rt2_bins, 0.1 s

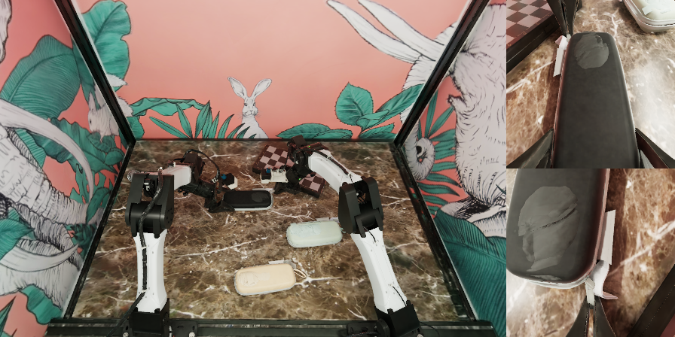R 469 -33 21, -3 50 -86, 99 11 3, 4. L 426 133 25, 0 -81 -58, -100 0 0, 77. Camera -133 55 895, 63 0 -78, 1 -100 0

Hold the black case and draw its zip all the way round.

0 130 131 128 128 128 126 255 128 128 128 128 128 128 82
